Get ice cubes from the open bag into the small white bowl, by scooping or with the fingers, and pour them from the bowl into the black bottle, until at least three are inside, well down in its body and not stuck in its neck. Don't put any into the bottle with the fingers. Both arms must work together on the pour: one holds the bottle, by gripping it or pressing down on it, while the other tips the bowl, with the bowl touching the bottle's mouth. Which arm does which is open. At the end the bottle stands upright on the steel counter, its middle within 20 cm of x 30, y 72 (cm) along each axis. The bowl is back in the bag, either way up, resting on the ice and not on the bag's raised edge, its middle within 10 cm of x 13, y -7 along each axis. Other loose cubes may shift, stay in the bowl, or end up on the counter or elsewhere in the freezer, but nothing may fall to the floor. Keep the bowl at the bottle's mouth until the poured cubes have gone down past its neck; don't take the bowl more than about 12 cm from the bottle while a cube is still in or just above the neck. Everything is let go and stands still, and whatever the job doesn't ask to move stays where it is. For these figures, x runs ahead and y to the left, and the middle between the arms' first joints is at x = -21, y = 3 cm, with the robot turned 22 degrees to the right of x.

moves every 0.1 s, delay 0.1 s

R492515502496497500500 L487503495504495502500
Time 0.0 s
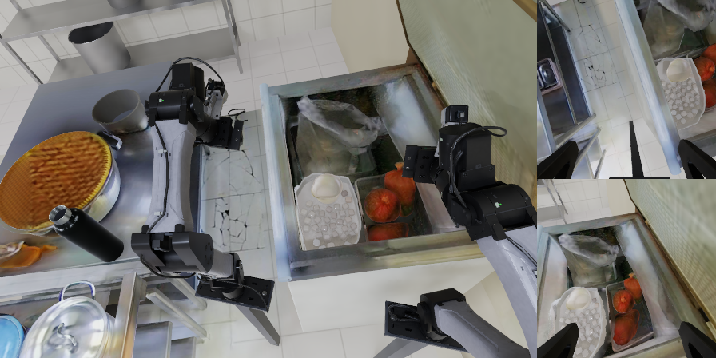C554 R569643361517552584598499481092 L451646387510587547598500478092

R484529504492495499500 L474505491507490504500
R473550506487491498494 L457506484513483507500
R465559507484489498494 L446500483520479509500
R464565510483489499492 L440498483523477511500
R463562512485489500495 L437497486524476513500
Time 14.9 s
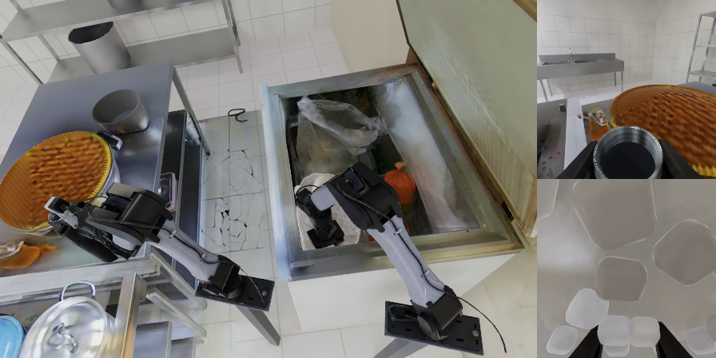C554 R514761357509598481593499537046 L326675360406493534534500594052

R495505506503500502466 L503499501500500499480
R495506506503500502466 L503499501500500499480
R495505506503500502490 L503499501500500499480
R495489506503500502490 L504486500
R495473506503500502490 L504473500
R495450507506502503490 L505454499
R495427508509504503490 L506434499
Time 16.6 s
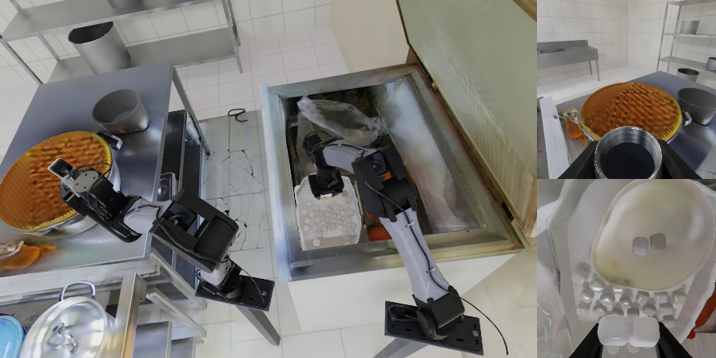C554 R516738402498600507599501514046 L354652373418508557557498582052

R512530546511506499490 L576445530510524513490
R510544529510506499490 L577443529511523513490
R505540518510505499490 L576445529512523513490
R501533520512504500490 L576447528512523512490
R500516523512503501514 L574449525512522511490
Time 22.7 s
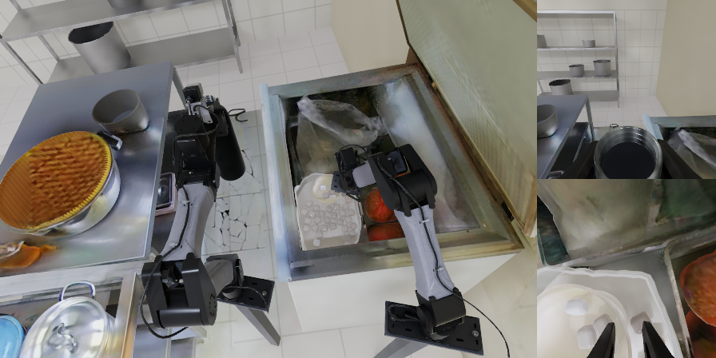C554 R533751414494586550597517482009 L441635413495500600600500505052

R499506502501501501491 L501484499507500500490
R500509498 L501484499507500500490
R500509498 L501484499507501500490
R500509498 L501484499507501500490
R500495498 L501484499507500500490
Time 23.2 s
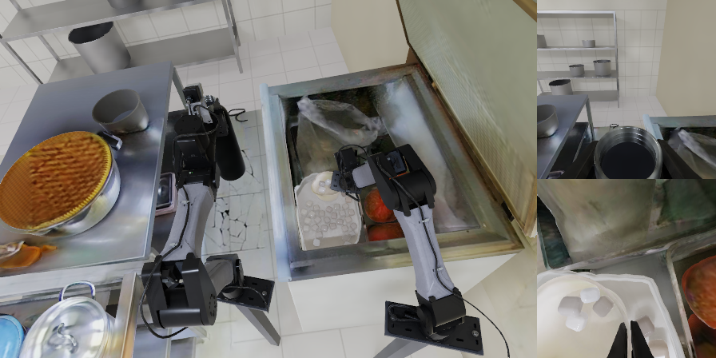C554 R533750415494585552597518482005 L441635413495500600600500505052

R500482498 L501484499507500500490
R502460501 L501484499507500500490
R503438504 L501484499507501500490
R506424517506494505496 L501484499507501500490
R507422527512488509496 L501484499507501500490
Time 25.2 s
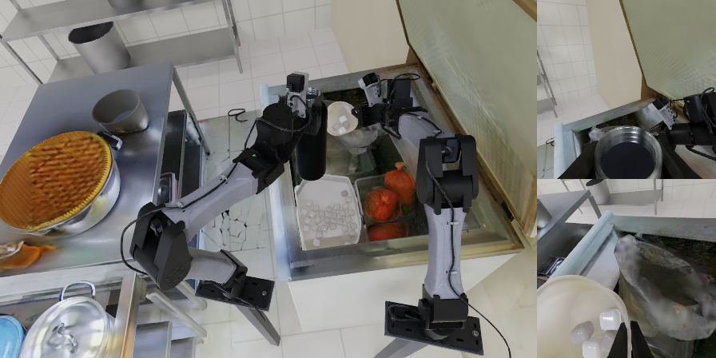C554 R540687446449550570585516550004 L511635407544504590590499456052

R484407497528496477496 L528552499498514497490
R486411497527497476496 L520564496497515497490
R487417495525497476496 L516570495496516498490
R487423493524498476496 L512560496497514497490
R488424490524498476496 L508547496499512496490
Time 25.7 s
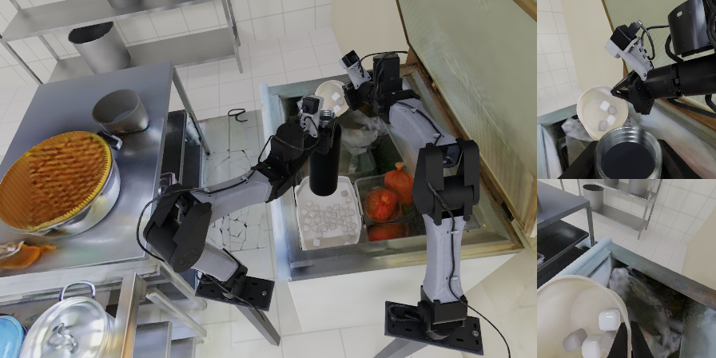C554 R532661447458540581581477553004 L517658406557509582582496443052

R489427483524498479496 L507528496501510495490
R491427477525498481496 L506518495502509495490
R494432469525499487496 L504511496501507495490
R495439464525500491496 L503510496500505497490
R497449468522500495496 L501513496499503498490
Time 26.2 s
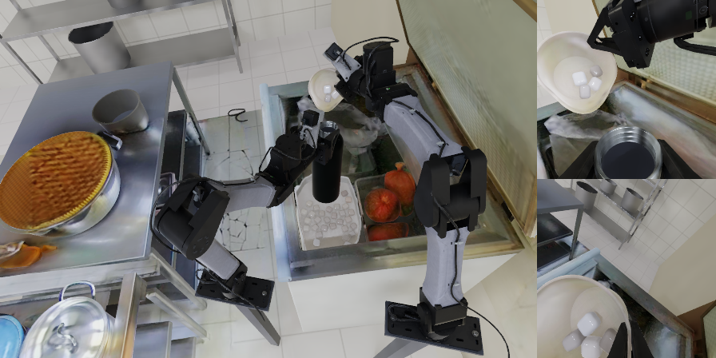C554 R528645438463531588572450548004 L519662406563505577578495437052

R497455474520500497496 L500516497498502499490
R499461484517500499496 L500518497497502500490
R501468490513500500496 L500519497496502500490
R501471494511499501496 L500520497496502501490
R500474493509499501496 L500520497496502501490
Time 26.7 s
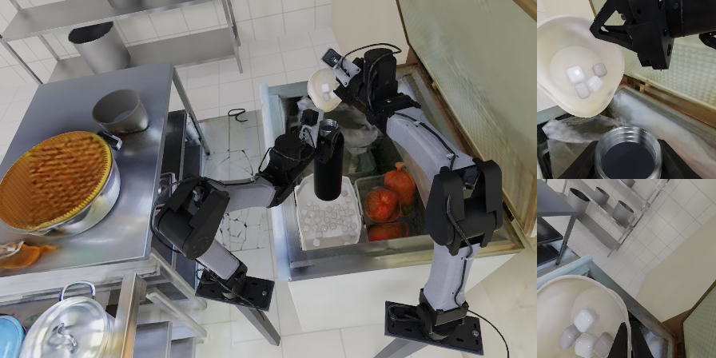C554 R527639434465522591571443541004 L519661406563503577577495437052

R500476493508499501496 L500520497496502501490
R500477493508499501496 L500520497496502501490
R500477493508499501496 L500520497496502501490
R500477493507499501496 L500518498497502501490
R500478492507498501496 L500512499
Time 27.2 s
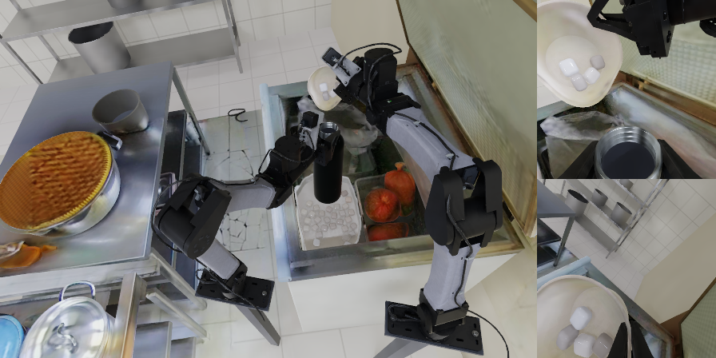C554 R527639434465521591571442541004 L519665405564506576577494436052

R500478492507498501496 L500503500
R500478492507498501496 L499497500
R500478492507498501496 L499496500
R500478492507498501496 L499497500
R499478493507499501496 L499498500
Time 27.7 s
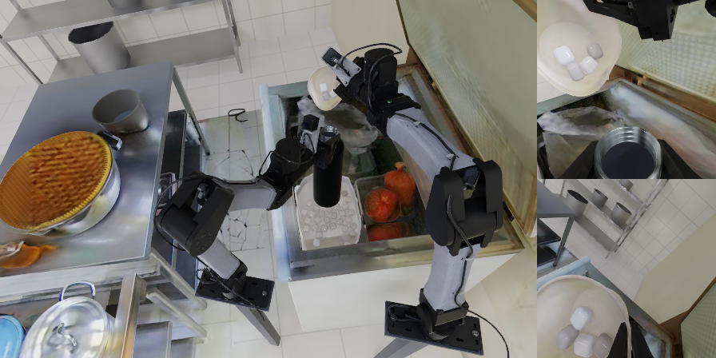C554 R527638434465521591571442540004 L519666405565507576576493435052

R499480494506499501496
R499482494505499500496
R500483494505499500496
R500483494505499500496
R500483494505499501496
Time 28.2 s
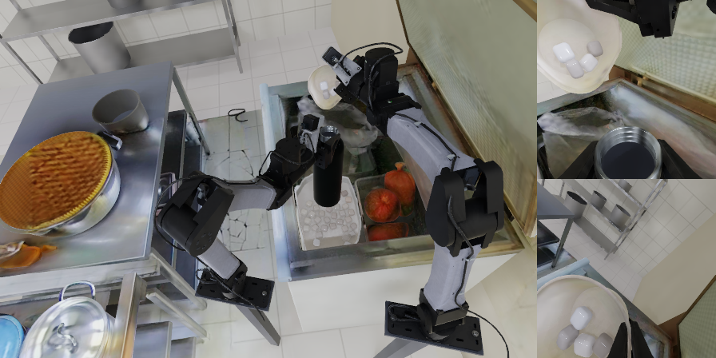C554 R527637434465520592571441540004 L519666405565506576576493435052

R499483494505499501496
R499483494505499501496
R499483494505499501496
R500483494505499501496
R499483494505498501496
R499484495505499501496
R499487496504499501496
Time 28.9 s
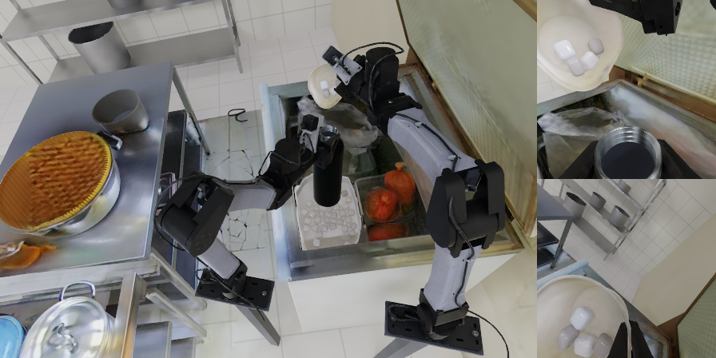C554 R527636433465518592571441539004 L519666405565506576576493436052

R500489496503499500496
R499490496503499500496
R500490496503499500496
R500490496503499501496
R500490496503499501496
R500490496
R500490496503499500496
R500490496503499500496
R500490497
R499492498
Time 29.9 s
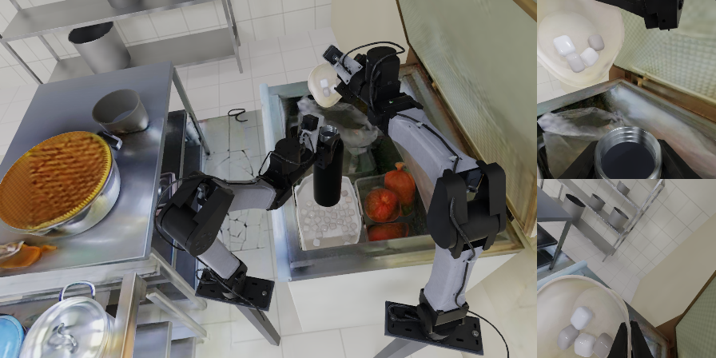C554 R527635433465517592571440538004 L519666405565506576576493436052

R499494498
R499494498
R500494498
R500494498
R499494498
R499494498
R499494498
R500493498
R499494498
R499494498
R500494498
R500494498
R499494498
R499495498
R500495498
R499495498
R499495498
R500495498
R498495489502499499496
R497495480503498497496
R496494473503498496496
R495490472505498495496
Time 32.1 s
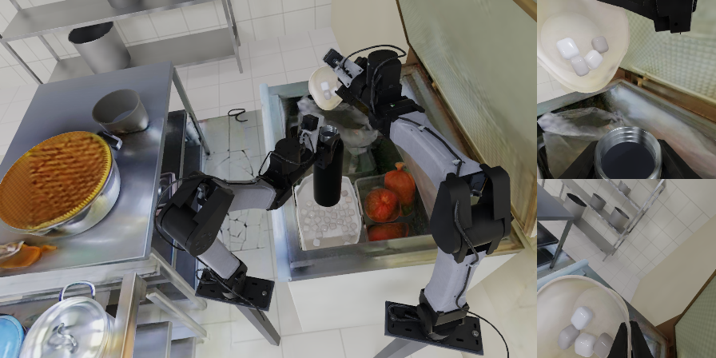C554 R527636428464518592569439539004 L519666405565506576576493436052

R495491473505498495496
R497497475505498494496
R498505481505499495496
R499511486506500496496
R499515491507501497496
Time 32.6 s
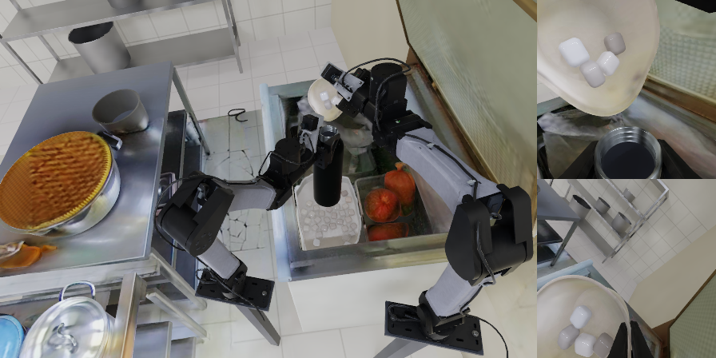C554 R525636418462515591564433538004 L519666405565506576576493436052

R499515494508501498496
R499508496508501499496
R500503497508501500496
R501502499506501500496 L501497501
R501502501503501499496 L501497501
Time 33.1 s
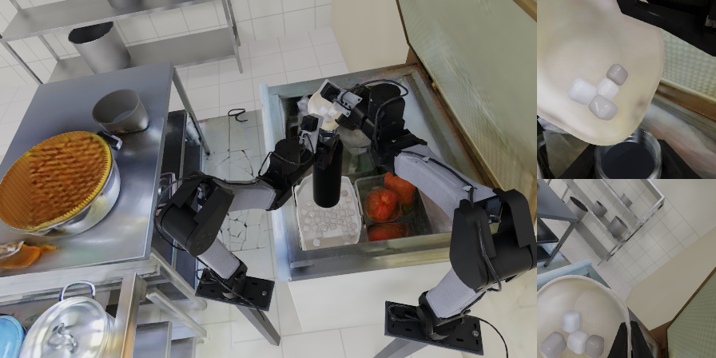C554 R525640415462509592563430533004 L519667405565507576576493436052

R500503502 L501497501
R500503502 L501497501
R500503502 L501497501
R500503502 L501497501
R500503502 L501497501
R500503502 L501497501
R500504502 L501497501
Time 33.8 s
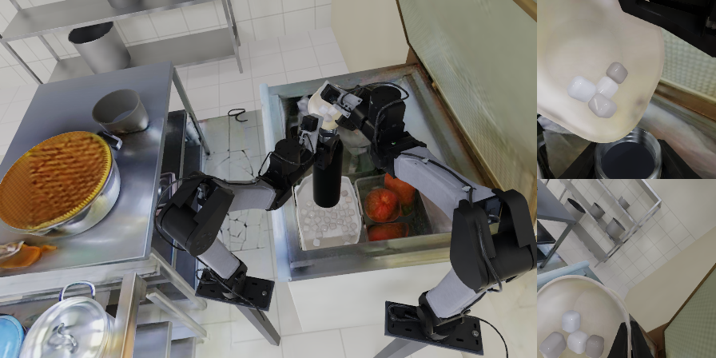C554 R525640415462507592563429532004 L519667405565507576576493436052

R500504502 L501497501
R500504501 L501497501
R500504501 L501497501
R500504501 L501497501
R500504501 L501497501
R500504501 L501497501
R500504501 L501497501
R500505501 L500498501
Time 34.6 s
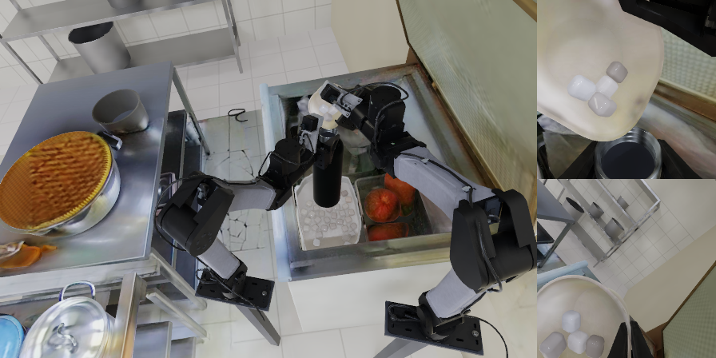C554 R525639415462507592563428531004 L519667405565507576576493436052

R500505501
R500506501
R500506501
R500506501
R500506501
R500506501
R500506501
R500506501
R499508498501500499496
R499512496504500499496
R499513493507500499496
R499513491507500497496 L502498499
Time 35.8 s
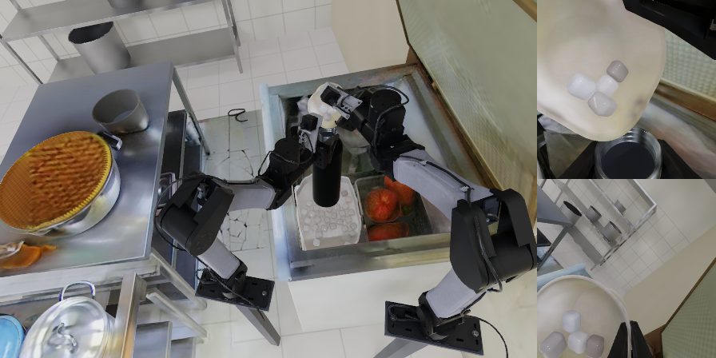C554 R525640414462501593564428527004 L519668405564508576577493436052

R499511492506501497496 L502495498
R499510493505501496496 L502492499
R499510494504501496496 L501492499502500498490
R499511495503501496496 L501492499502500498490
R499512495502501496496 L501492499502500498490
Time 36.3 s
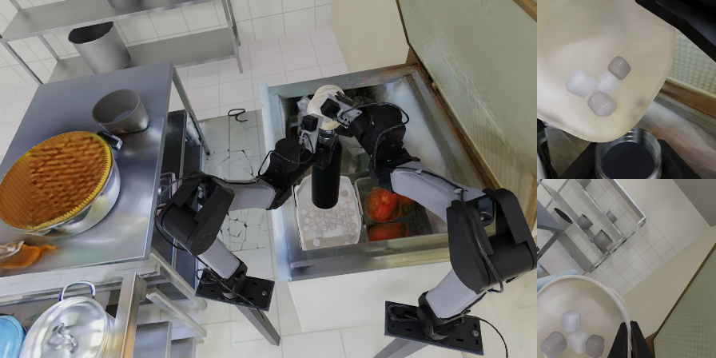C554 R524640411462491592563424518004 L519668406564509576577493436052

R499514495502501496496 L501492499502500498490
R499514495502501496496 L501492499502500498490
R499515496502501496496 L501492499502500498490
R499515496502501496496 L501492499502500498490
R499515496502501496496 L501492499502500498490
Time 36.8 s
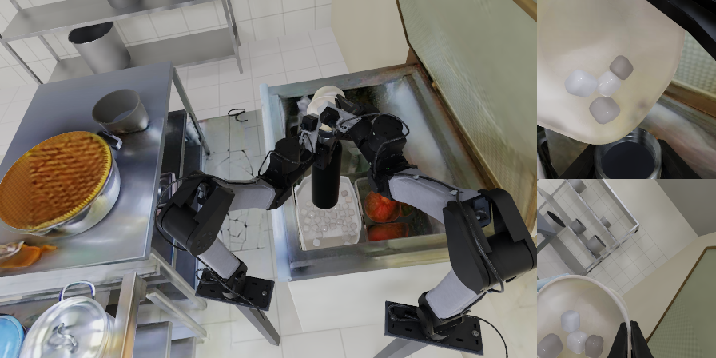C554 R524640409462484591562422512004 L519668406564509576577493436052

R499515497502501496496 L501492499502500498490
R499515497502501497496 L500493500
R498516498502500497496 L500493500
R498517498502500497496 L500494500
R498518499502501496496 L499496500
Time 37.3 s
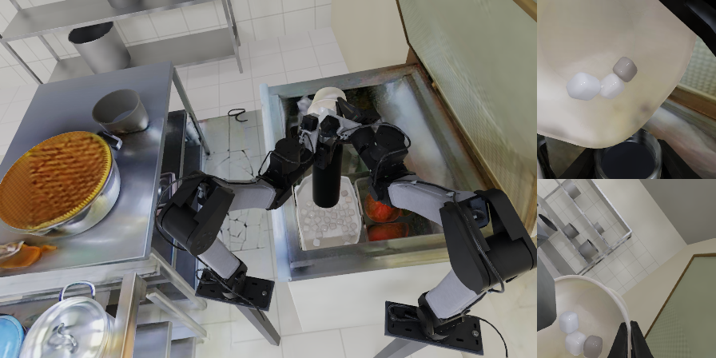C554 R524639405462476589561421504004 L519667405565507576576493436052

R497519499501500496496 L499497500
R497521500501500496496
R497521500501500496496
R496522500501500496496
R496522500501500496496
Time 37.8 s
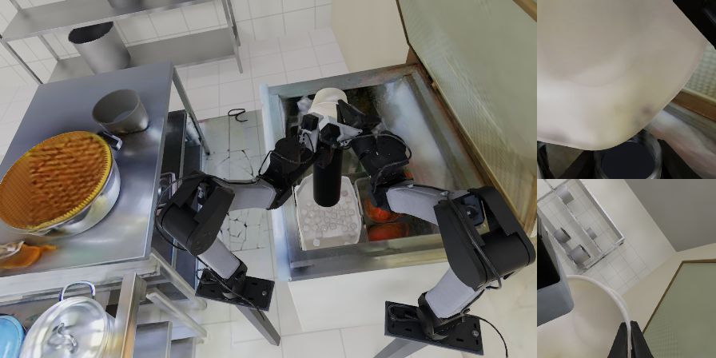C554 R524639403462468587561420497004 L519667405565507576576493436052

R496522502499500496496
R496521504497500496496
R496521505495500496496
R497521506494500496496
R497522506494500496496
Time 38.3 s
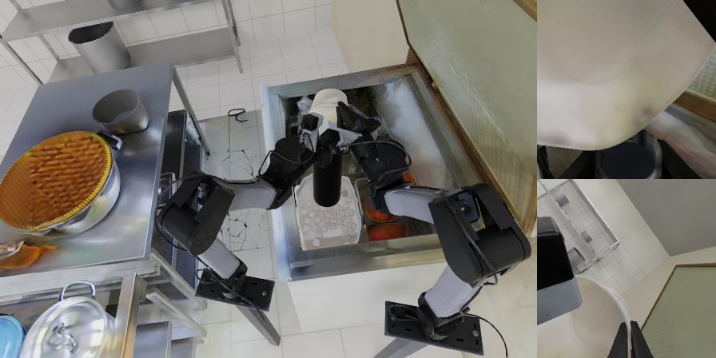C554 R524639402462464586560420493004 L519667405565507576576493436052

R497522506494500496496
R497522506494500496496
R497522506494500497496
R497522507494500497496
R497523507493500497496
R497523507493500496496
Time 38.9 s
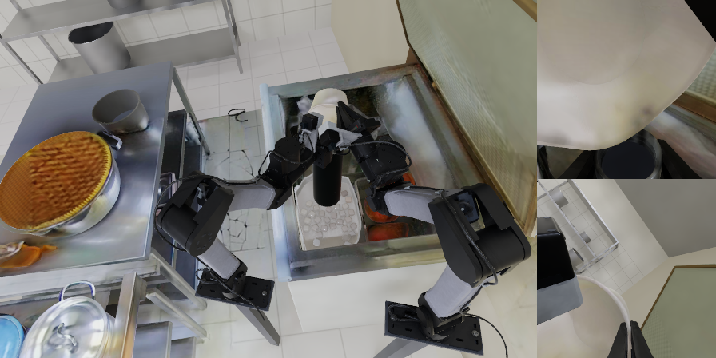C554 R524639401462463585560420492004 L519666405565506576576493436052

R497524508493500496496 L499502500
R497524508493500496496 L500502500
R497524508493500496496 L500502500
R497524508493500496496 L500502500
R497524508492500496496 L499502500
R496523507492500497496 L500502500
R496523507492500497496
R497523507492500497496
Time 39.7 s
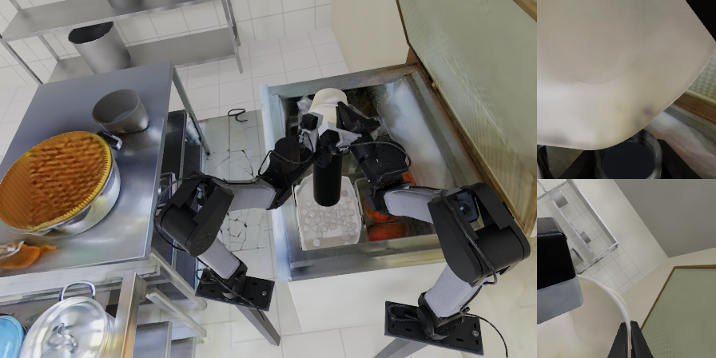C554 R524639401462463585560420492004 L519666405565506576576493436052

R500508515489500497496
R502493522486500498496
R503478531482499499496
R509467535480500500496 L503501497
R516475538478500502496 L498487496501498501490
R518484537477500504496 L492474497500494502490
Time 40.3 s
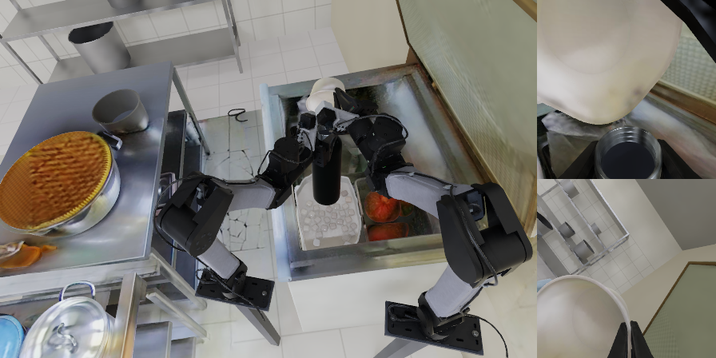C554 R525633413463479591557418505004 L518664406563504577577492437052

R517497538476498506496 L482459498499488503490
R514510541475497506496 L474455502497482505490
R511524541474497506496 L463464505493477508490
R509528536473497506496 L456479509490474511490
R506528527475498508496 L441502512486471514490
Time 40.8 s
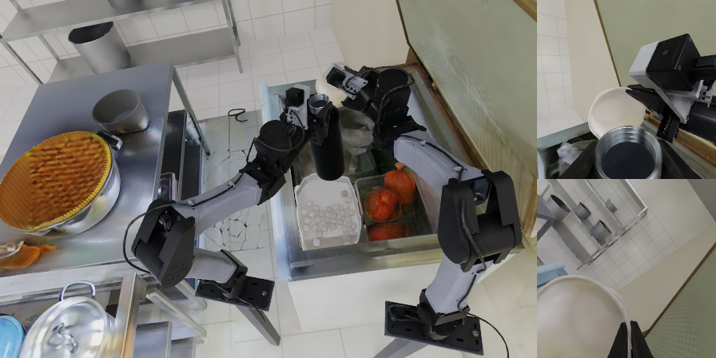C554 R531638430465505594560425527004 L509629402551487585585490448052

R505525520477499510496 L429518515485469516490
R503531513478500510496 L416534516484469516490
R502535510479501511496 L407540518485468515490
R501538507479501511496 L405542515486470513490
R500538507480502511496 L409547513486472512490
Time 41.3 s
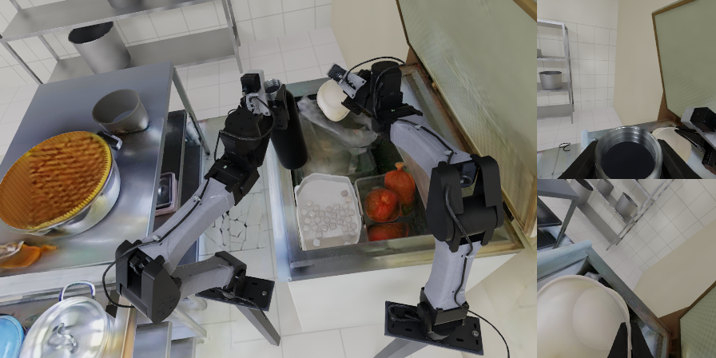C554 R532656436465531589565440546004 L477620404517488598598491482052

R500535507481502512496 L413554511484474511490
R500533507482503512496 L416558510483476510490
R500533507482503512496 L419559506483478508490
R501533507482503512496 L421557502483481507490
R500533506482503512496 L424555499484482505490
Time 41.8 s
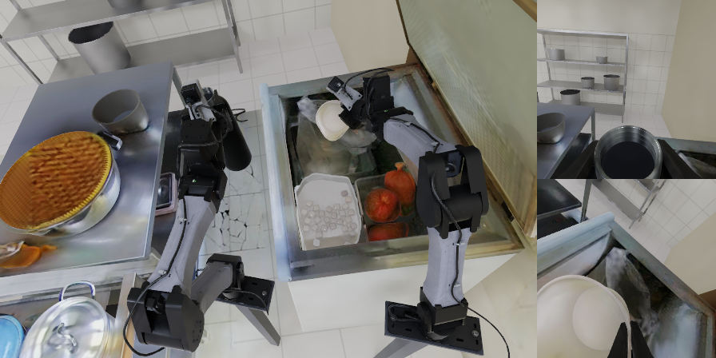C554 R532676437466551579571460558004 L437623402478488597597494521052

R499534504481504512496 L424554497485483503490
R497534500481504511496 L425554494486483502490
R496534498481504511496 L424551492488484500490
R495537493480503511496 L423546491490484500490
R494541489480502510496 L422544492492484499490
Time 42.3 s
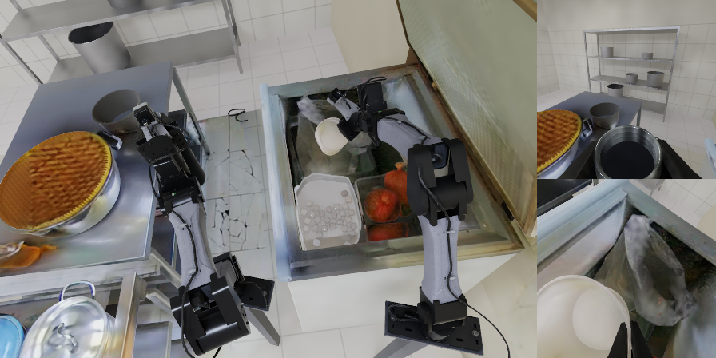C554 R531696436465568565576481562004 L402630393448491585585498552052

R493543484480502509496 L421545492492484499490
R492544480480501508496 L420546491493483498490
R490543477480501508496 L418544489494483498490
R489545473479501508496 L417541487495482498490
R487549471477501508496 L419544486497480498490
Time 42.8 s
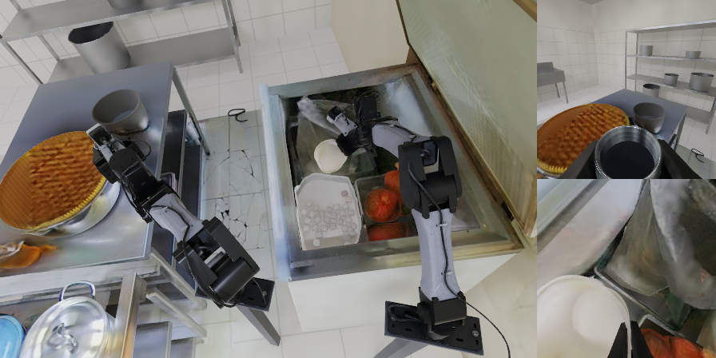C554 R530714429463580548578499563004 L369640385426493567567499574052

R487553469476501508496 L422544485498478499490
R489549474480501507496 L440539489499484501490
R489541480486501507496 L455536488499489501490
R489530489492501506496 L470535489499493501490
R489526494496501506496 L477539492499496501490
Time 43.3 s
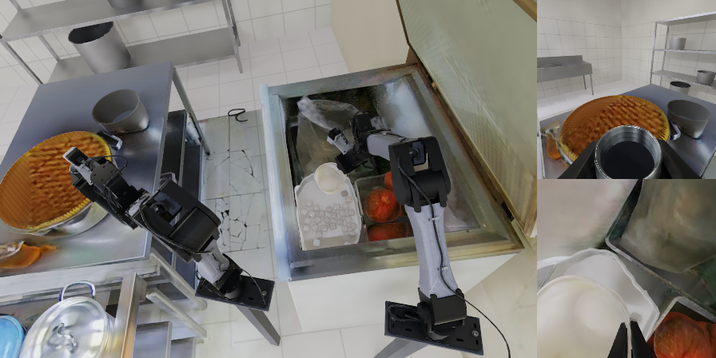C554 R530734420461587530579514560004 L348652381416492554554499584052

R489526500498500506496 L483549496498497499490
R490527502499500505496 L487560496496498497490
R490518503500500505496 L492556496495499495490
R490506504501500505496 L496547496494499494490
R491496505502500505496 L498536496495499494490
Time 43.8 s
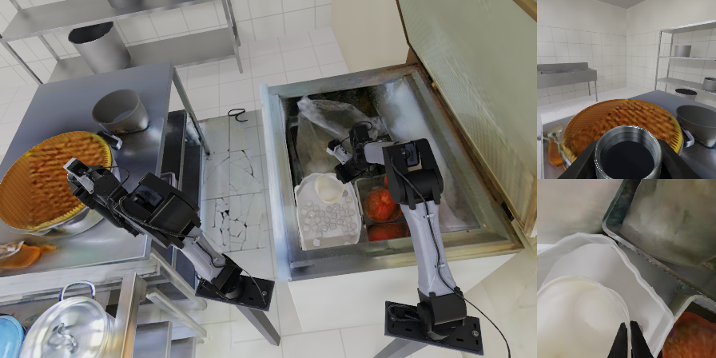C554 R529744419461588528579516560004 L344660380415488552553498585052

R491495504501500505496 L499531497495500495490
R491495503500501505496 L498534497494500493490
R491496502500500505496 L498537497493499492490
R491496502500500505496 L497539497493499492490
R491496502500500505496 L497539497493499492490
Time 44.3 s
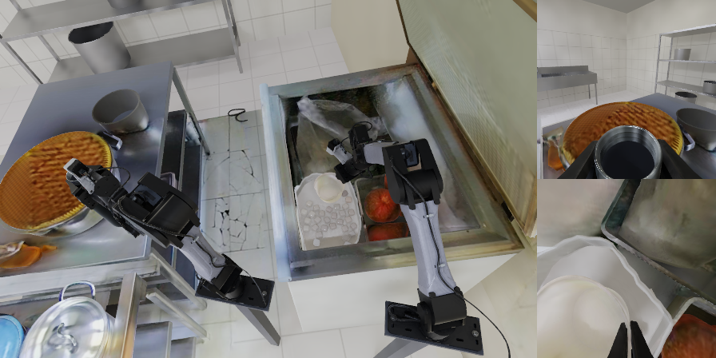C554 R529744419461587529579516560004 L344658380416484552553498585052

R491496502500500505496 L497539497493499492490
R491496502500500505496 L497539497493499491490
R491496502500500505496 L497540497493499491490
R491496502500500505496 L497538498493499492490
R493496502500500504496 L497535498493499492490
R495497502500500503496 L497534498494499492490
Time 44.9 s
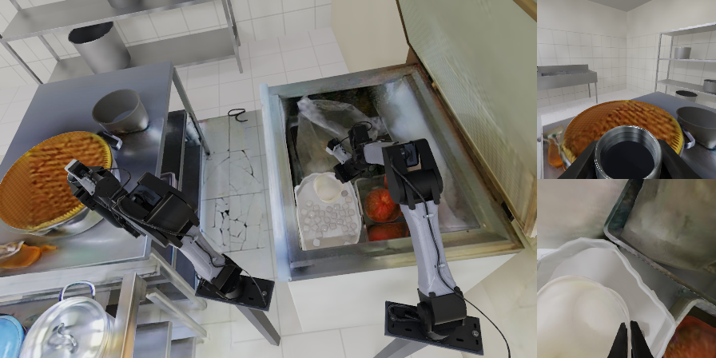C554 R528743419458586529578518560004 L344659380416486552553498585052

R497498502 L498533498494499493490
R498498503 L498533497494499493490
R499498503 L498533497494499493490
R499498503 L498532498494499493490
R499498503 L497531498494499493490
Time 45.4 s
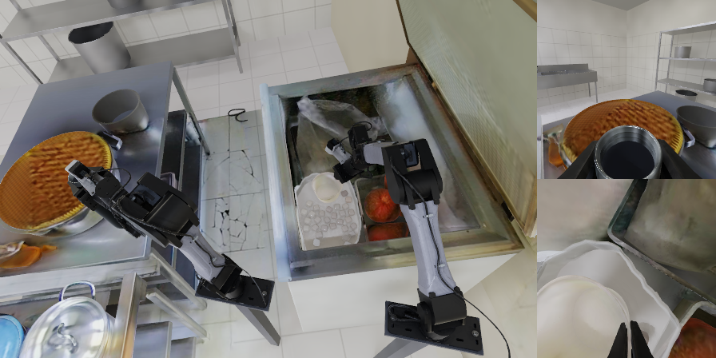C554 R527743419457586528578519560004 L344660380416486552553498585052

R499498503 L497531498494499493490
R499498503 L497531498494499493490
R499498503 L497531498494499493490
R499498503 L497531498494499493490
R500499503 L498529498494499494490
R500500501 L499522498495500495490
L499511499497500497490
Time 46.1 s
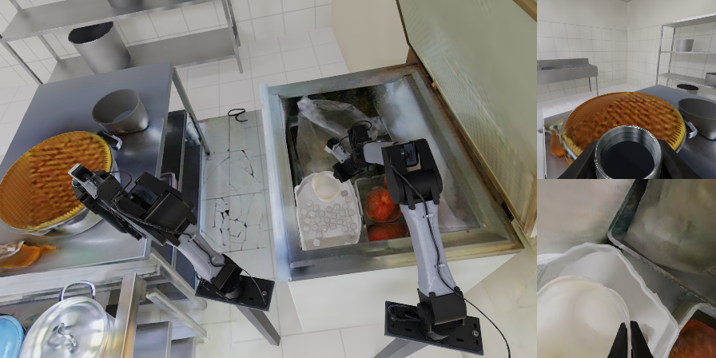C554 R527743420457586529578519560004 L344666380415492552552499585052

L499505500
L500504501
L500504501
R501505499 L500510501
R502510499 L500515501
R502514498 L500521501
R503516497 L501522500
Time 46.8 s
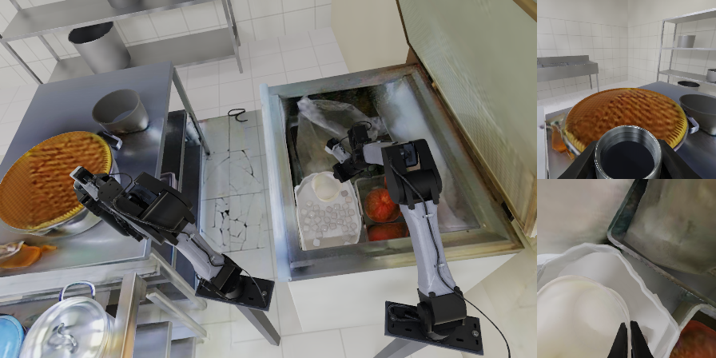C554 R527744420457586529578519560004 L343670380415494552552500586052

R503516497 L501518500
R504516497 L501513500
R505518495 L501509500502501503490
R505519494 L502514500
R505517493 L502516500
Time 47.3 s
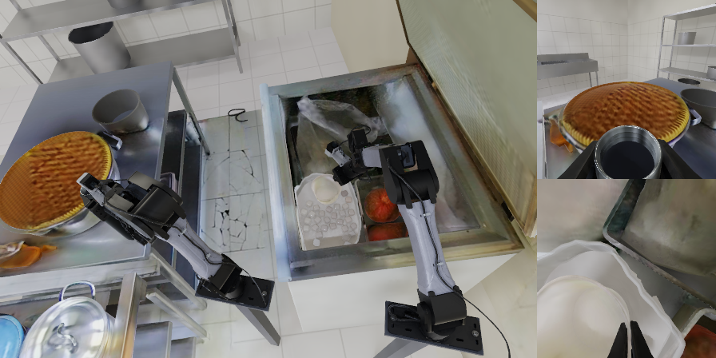C554 R527749420457585529578519560004 L343675380415492552552500586052

R504515493 L502519500
R505513492 L502520500498500497490
R505512492 L502520500497500495490
R506512491498501498524 L501520500496500494540
R506512491498501498524 L501520500496500494540
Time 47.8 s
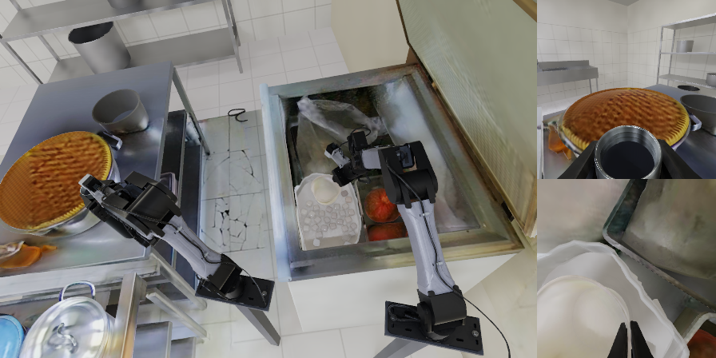C554 R526750421455584530577519560009 L343674379415486551552499585062

R506512491497501498518 L501523500495500493530
R506510492498500498500 L499530501494500490500
R506509493 L499535502493500489500
R506508493 L498537502492500488500
R506508493 L498538502492500487500
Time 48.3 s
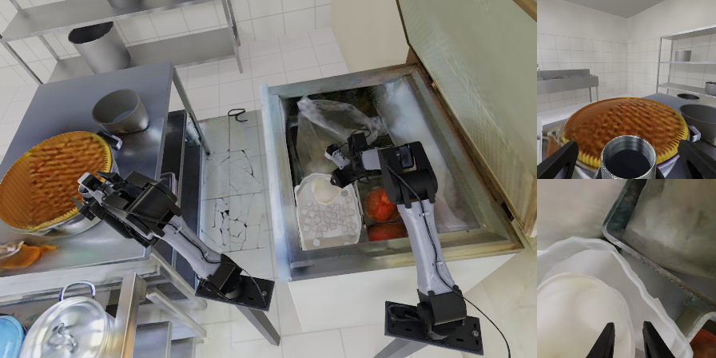C554 R526751420455584530577519560027 L344670379416480551552499585092

R507501494 L507537496491500486500
R508493495 L517535490491500486500
R510482496 L531526481491500487500
R512471497 L540512476492500488500
R514457499 L537504478493500489500
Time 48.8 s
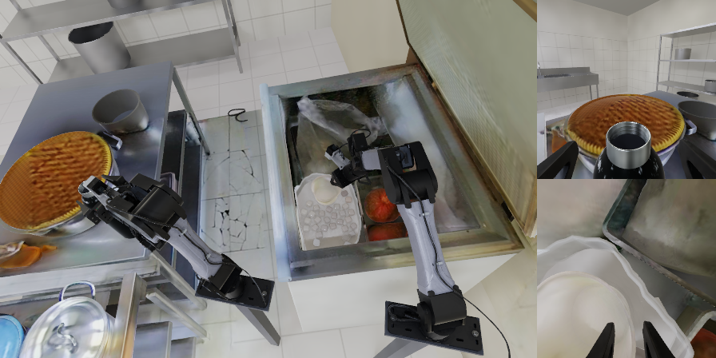C554 R526751419456585528577521560027 L353667374416480551552499585092

R517442503 L531508482491500487500
R520424507503500499500 L518526490489500483500
R522413508505500499500 L510543495486500479500
R521419505504500499500 L501556501485500477500
R519430500 L497562504485500477500
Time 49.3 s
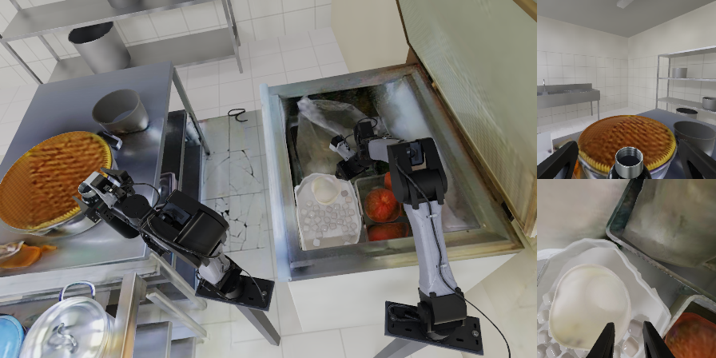C554 R531734420457586529579520558027 L363652367418471549552499586092

R515447496 L495561504486500478500
R513460493 L496558504487500480500
R511468493 L496555504487500481500
R509470496 L497553504488500481500
R508469499503499500500 L496553504488500481500
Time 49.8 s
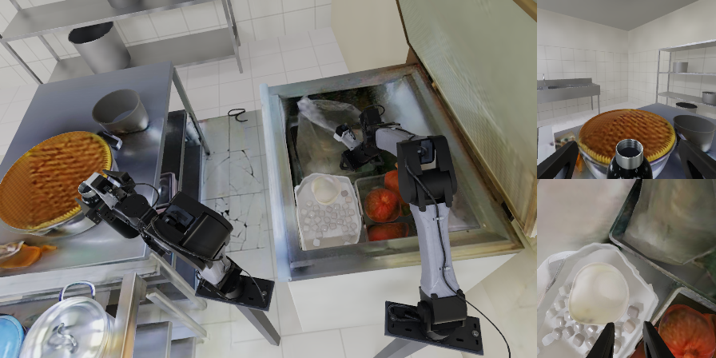C554 R534728419457587526579522558027 L363654367417474550552499586092

R507468501504499500500 L497552504488500482500
R507468502505499500500 L497551503488500482500
R508468502505499500500 L497551504488500482500
R508468502505499499500 L497551503488500482500
R508469502505499499500 L497550503489500483500
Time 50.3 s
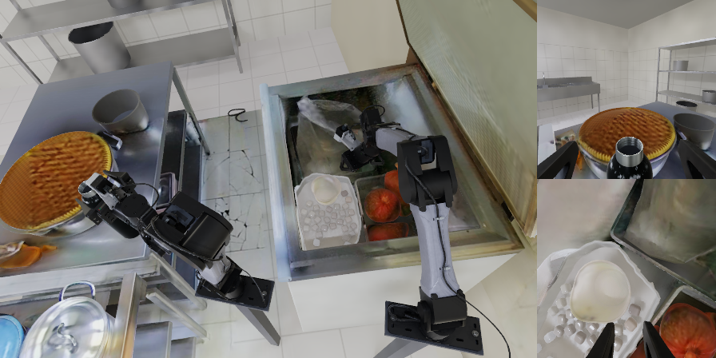C554 R534728419457586525578522558027 L363655367417475550552499586092

R508469502505499499500 L497549503489500483500
R508469502504499499500 L498549503489500483500
R508469502504499499500 L497549503489500483500
R508469502504500499500 L497549503489500483500
R508470503505500500500 L497549503489500483500
R508470502505500500500 L498549504489500483500
R508470502504500499500 L498549504489500483500
